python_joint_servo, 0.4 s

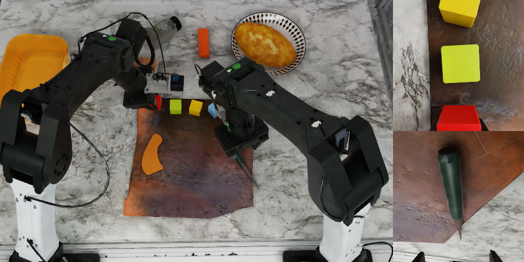R joints 35 115 90 -81 -1 10, 254 -121 76, -24 -16 -96, 43 -90 4, 53. L joints -20 128 100 -57 21 72, 398 92 42, -4 -37 -93, -100 6 2, 29. Camera 4 3 863, 36 -2 -93, -1 -100 2
right.servo_j([0.612, 2.010, 1.573, -1.411, -0.020, 0.174])
right.gripper.move(0.053)
left.servo_j([-0.350, 2.226, 1.738, -0.988, 0.366, 1.253])
left.gripper.move(0.029)

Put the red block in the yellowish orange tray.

right.servo_j([0.867, 2.157, 1.842, -1.375, 0.196, 1.007])
left.servo_j([-0.191, 2.095, 1.814, -1.095, 0.290, 0.960])
left.gripper.move(0.000)
